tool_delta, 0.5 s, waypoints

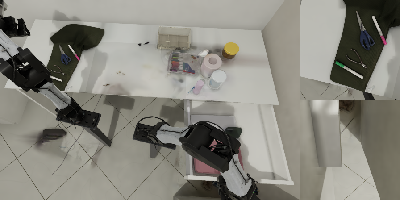R 324 897 -34, 9 100 -2, -6 -1 -100, 0. L -546 558 541, -7 90 43, 98 0 18, 95. Camera 877, 0 91 41, 100 0 0

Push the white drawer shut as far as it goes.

R494496502502497501500 L500500500500500500500
